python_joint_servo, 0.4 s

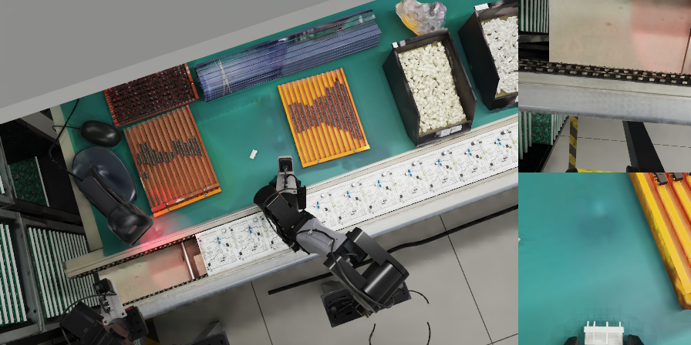R joints 28 100 35 12 31 34, 348 -138 14, 68 -21 -70, -29 -96 1, 31. L joints 36 58 42 -65 5 30, 142 320 104, 17 2 -99, 9 -100 0, 30. Camera 149 -5 1337, 18 -6 -98, -33 -94 0
right.servo_j([0.485, 1.745, 0.606, 0.213, 0.537, 0.591])
right.gripper.move(0.031)
left.servo_j([0.620, 1.005, 0.731, -1.136, 0.094, 0.528])
left.gripper.move(0.030)

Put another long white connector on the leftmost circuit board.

right.gripper.move(0.017)
